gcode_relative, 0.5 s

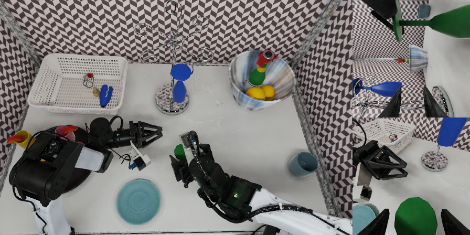R 257 -47 154, 75 41 -52, 48 -88 1, 79. L 338 34 126, 18 -98 -1, -1 1 -100, 35. Camera -12 4 851, 49 -4 -87, -2 -100 3

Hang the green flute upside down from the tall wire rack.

T1 G91 G1 X0.0 Y0.0 Z0.5 A0.0 B0.0 C0.0 S17.2
T2 G91 G1 X0.0 Y0.0 Z0.0 A0.0 B0.0 C0.0 S35.9
